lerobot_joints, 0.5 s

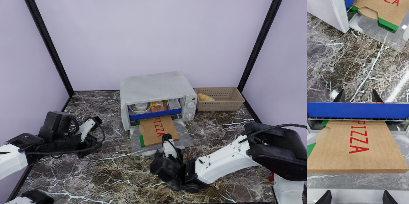R joints 79 115 56 12 58 42, 234 -26 59, 91 16 -39, 17 -99 -1, 63. L joints -23 52 34 -29 15 17, 232 253 127, 50 -50 -71, -71 -70 0, 34. Camera -159 22 684, 75 0 -66, -2 -100 -2
{"right_j1.pos": 78.8, "right_j2.pos": 114.7, "right_j3.pos": 55.6, "right_j4.pos": 12.2, "right_j5.pos": 58.3, "right_j6.pos": 41.9, "right_grip.pos": 65, "left_j1.pos": -23.0, "left_j2.pos": 52.0, "left_j3.pos": 33.7, "left_j4.pos": -28.5, "left_j5.pos": 15.4, "left_j6.pos": 17.0, "left_grip.pos": 35}

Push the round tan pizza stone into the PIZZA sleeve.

{"right_j1.pos": 78.7, "right_j2.pos": 115.1, "right_j3.pos": 55.9, "right_j4.pos": 11.6, "right_j5.pos": 58.2, "right_j6.pos": 41.7, "right_grip.pos": 66, "left_j1.pos": -23.0, "left_j2.pos": 52.0, "left_j3.pos": 33.7, "left_j4.pos": -28.5, "left_j5.pos": 15.4, "left_j6.pos": 17.0, "left_grip.pos": 36}
